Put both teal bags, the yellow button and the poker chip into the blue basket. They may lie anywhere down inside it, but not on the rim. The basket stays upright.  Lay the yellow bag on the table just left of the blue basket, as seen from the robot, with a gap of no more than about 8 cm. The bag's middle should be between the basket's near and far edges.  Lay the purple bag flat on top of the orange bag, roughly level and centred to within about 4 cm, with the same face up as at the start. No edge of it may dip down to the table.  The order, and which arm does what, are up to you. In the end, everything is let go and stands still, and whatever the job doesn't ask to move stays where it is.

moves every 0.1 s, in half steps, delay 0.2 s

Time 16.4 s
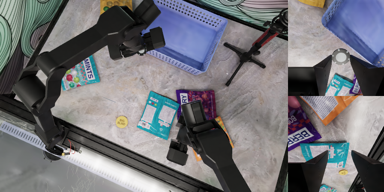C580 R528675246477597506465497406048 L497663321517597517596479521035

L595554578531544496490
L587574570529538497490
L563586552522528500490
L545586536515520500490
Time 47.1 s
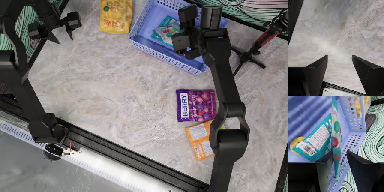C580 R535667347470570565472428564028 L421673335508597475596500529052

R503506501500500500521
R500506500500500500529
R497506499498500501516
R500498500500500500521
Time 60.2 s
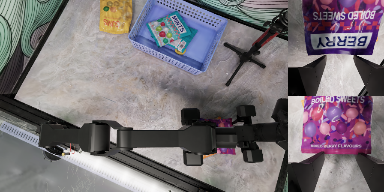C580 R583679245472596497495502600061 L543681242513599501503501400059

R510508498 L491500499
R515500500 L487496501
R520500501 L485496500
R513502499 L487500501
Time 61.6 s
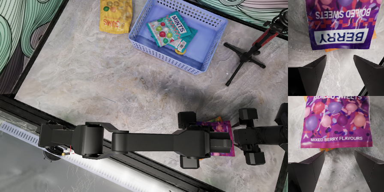C580 R585680243470595497495502600061 L541681240515599501503501400059

R522442521506534478507 L425446559501486491509
R525444524509542475507 L407456573500482489509
R527448528515552474511 L397462581500476489511
R528450532520556475506 L398460583501474487505
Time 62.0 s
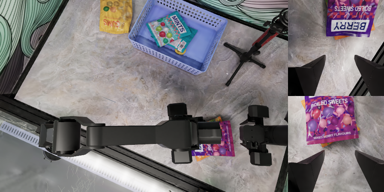C580 R589670246480598503511499599066 L530671248520598502510500400066

R525454529521556478510 L398458583503472486509
R523456529525556481505 L398460583504472488505
R521462524523548486508 L411464572502472490508
R517468521521540489500 L421468561502474490500
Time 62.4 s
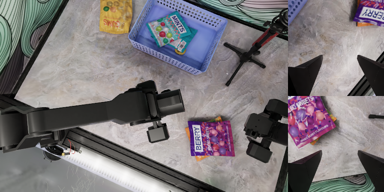C580 R594662252499599517541485590076 L512663263527596506526499403076

R512478512517526493505 L445478544501480493505
R508486510511516495500 L461486531501486497500
R503494503504508498500 L484492513501494497500
L493498505
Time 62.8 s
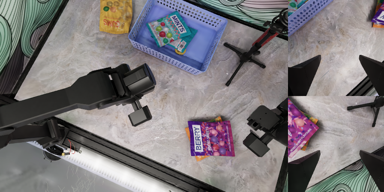C580 R597655256515594529563468571084 L496656277531594513543499410084

hold
hold
hold
hold
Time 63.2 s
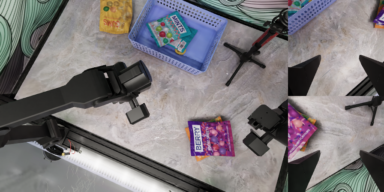C580 R598655257516594529564467569084 L494656278531594514545499411084

hold
hold
hold
hold
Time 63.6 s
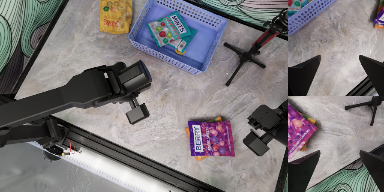C580 R598655257516594530564467569084 L494656278531594514545499411084

hold
hold
hold
hold
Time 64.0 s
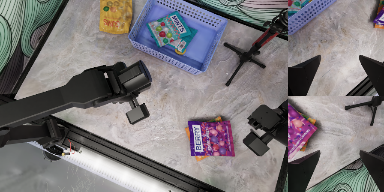C580 R598655257516594530564467569084 L494656278531594514545499411084

hold
hold
hold
hold
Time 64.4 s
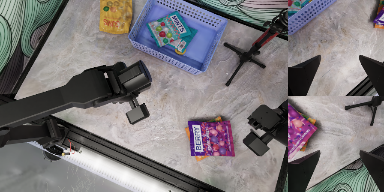C580 R598655257516594530564467569084 L494656278531594514545499411084

done
